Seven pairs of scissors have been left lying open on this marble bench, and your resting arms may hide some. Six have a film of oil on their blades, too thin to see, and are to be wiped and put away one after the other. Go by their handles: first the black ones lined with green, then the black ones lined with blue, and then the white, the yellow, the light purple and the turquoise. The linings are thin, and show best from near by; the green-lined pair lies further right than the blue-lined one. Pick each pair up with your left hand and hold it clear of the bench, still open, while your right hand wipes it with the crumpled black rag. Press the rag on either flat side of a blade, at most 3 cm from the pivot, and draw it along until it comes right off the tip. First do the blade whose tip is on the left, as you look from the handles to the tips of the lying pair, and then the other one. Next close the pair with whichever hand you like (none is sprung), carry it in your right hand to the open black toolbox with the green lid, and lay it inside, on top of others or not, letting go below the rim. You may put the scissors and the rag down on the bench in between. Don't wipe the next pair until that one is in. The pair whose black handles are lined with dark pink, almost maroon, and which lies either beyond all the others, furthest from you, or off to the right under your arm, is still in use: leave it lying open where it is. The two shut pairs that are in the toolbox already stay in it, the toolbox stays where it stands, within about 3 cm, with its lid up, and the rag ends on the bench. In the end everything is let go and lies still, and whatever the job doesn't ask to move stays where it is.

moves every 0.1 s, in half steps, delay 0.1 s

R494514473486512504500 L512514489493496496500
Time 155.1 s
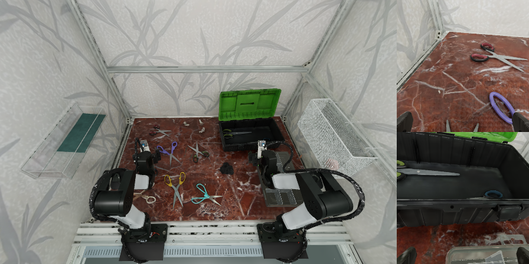C551 R587698374516544588598480492093 L423693375469532590595507530093

R489528450475524507500 L524528479485490492500
R447506434472530523500 L568524475484496491490
R415478430474536538500 L601512477488502489490
R409472440472536550500 L600494484495504490494
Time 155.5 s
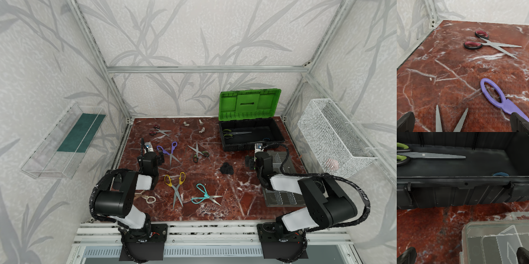C551 R579700368516554582598485490093 L431698373472540587596506528087

R423490442465538554500 L580484494500502492500
R446514441458542553500 L564482498501498490493
R453520439456542552500 L559480499502498491493
R453518447459544552500 L564482498502500491500
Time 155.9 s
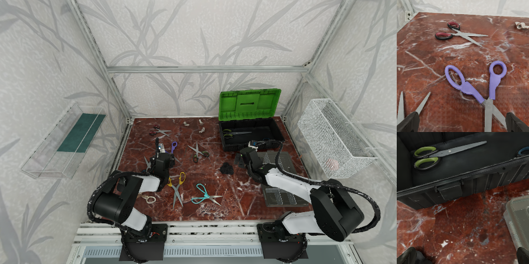C551 R564694362510567574597510478093 L447699371480544588598503521079

R458516454459546549500 L565482499502500491500
R462516458459546546500 L565484499501500490493
R462514458459546546500 L565488499500500492493
R465516458459548543500 L566494498498500493500
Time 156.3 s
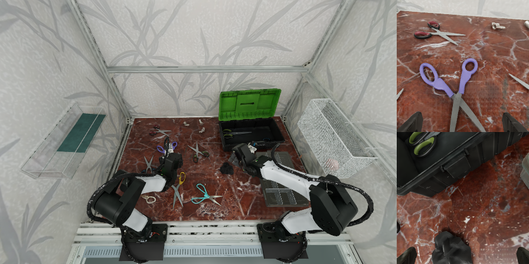C551 R555695358504580560585528456093 L460697370487544589599498515073

R467516459457550539500 L568502496497502495500
R468516458453552538500 L566504495497502495493
R468516452450552538500 L565502496495502493493
R462516447439566542500 L588500495497504492489
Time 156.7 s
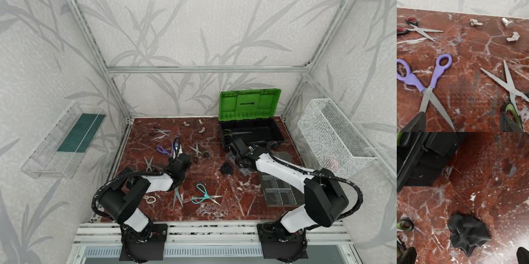C551 R549696355498590544565535433093 L472697369494546588599494510066

R454516443429580544500 L612500495497508489493
R459510471444568533500 L610496497499512489494
R471506493463554523500 L592490499501512490500
R491504495478534510500 L547488504502504494500
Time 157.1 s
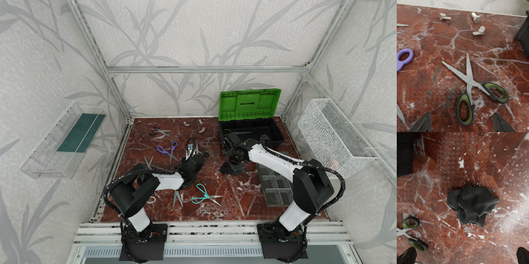C551 R540697352489596524535526410093 L491697368505547588599489500056

R502502491486520504500 L520492507
R506502487487512499500 L506496505
R508504488490506496500 L504498504
R509502490491504498500 L504498504
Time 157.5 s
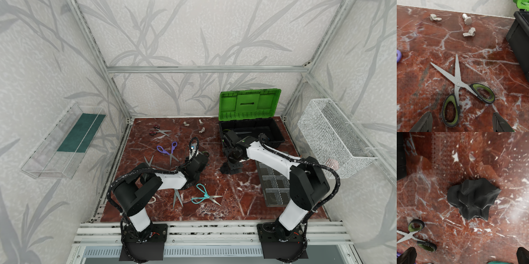C551 R538697352487597521524524406093 L495696368507547588599486499055

R509504490493504496500 L504498504
R508504491493502496500 L502498504
R505502494494502498500
R503502497
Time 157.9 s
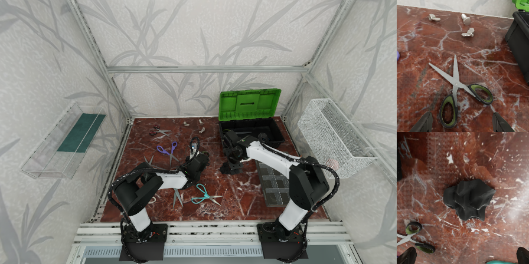C551 R539697351488598518523521405093 L495696369507547588599486499055

hold
hold
hold
hold
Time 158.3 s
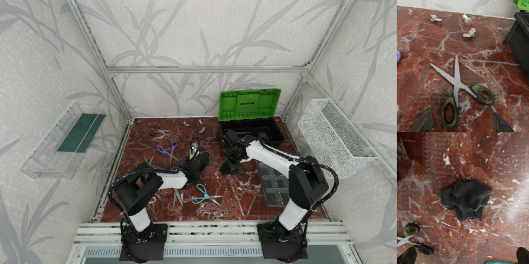C551 R539697351489598517522519404093 L495696369506547588599487500055

hold
R502522507496496496500 L503518511499504504500
R503544511490494491500 L507536525496506507500
R505568518482494487500 L499558537491504513500
R507574517481494486500 L494564540491502513500
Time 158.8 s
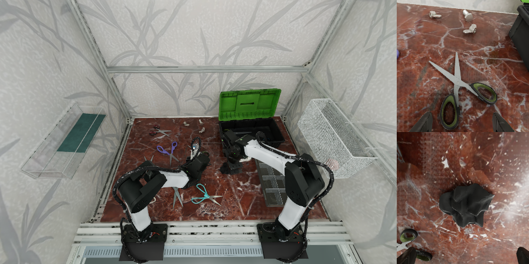C551 R539701352491599513523515404093 L495700370505549587600490500055

R505562515484496488500 L489552536491502510500
R503550508487496491500 L493546523493502507500
R502540504491496492500 L498540514493502505500
R503530500493496493500 L502530510
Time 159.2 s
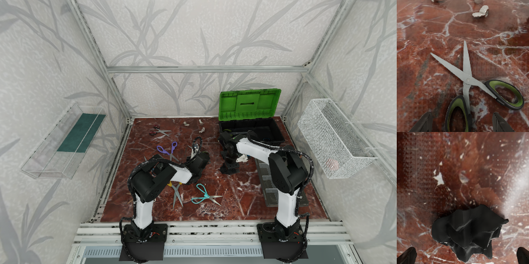C551 R539712355496600505523506403093 L493710374499554584600498502055

R504528496493496493500 L502528507496502502500
R503524497494498495500 L499522507496502502500
R503524497494498495500 L499520507
R504518496496498496500 L498514506
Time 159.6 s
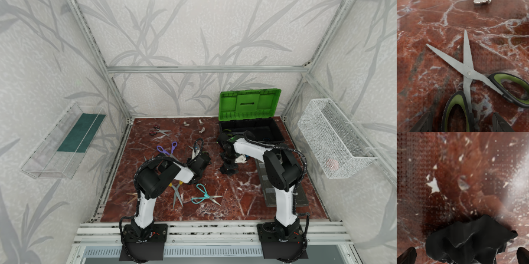C551 R539716356499600501523502403093 L493715375498557582600501502055

R504516496 L499514504497500500500
R503514497497498497500 L499514504
R503512497 L499512504
R504514496 L496516502496500502500
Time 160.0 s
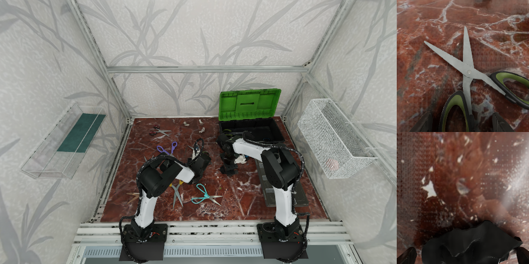C551 R539718355499600500523500403093 L493717375497557582600501502055

R504516496496498496500 L493522499
R504516496 L493524499495500503500
R504516496496498496460 L491524495495500503460
R505516494497498497460 L490524494493500505460
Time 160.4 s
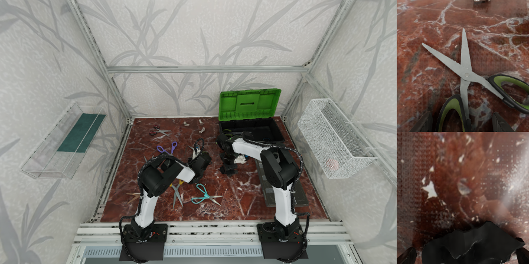C551 R539718356500600500523500403084 L494717376497556583600500503046

R507516493497498497460 L487524491493500505463
R507516493497498497460 L487524491492500506471
R507516493497498497460 L487524491492500506471
R507516493 L487524491493500505471
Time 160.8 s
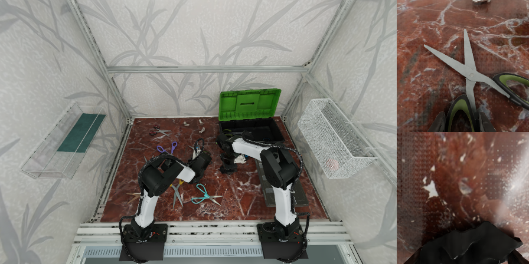C551 R539718356499600500523500403074 L494717376497556583600500503030

R507516493 L487524491493500505490
R507516493 L487522491493502505490
R508516491 L488522489490502505490
R508516491 L488522489490502505490
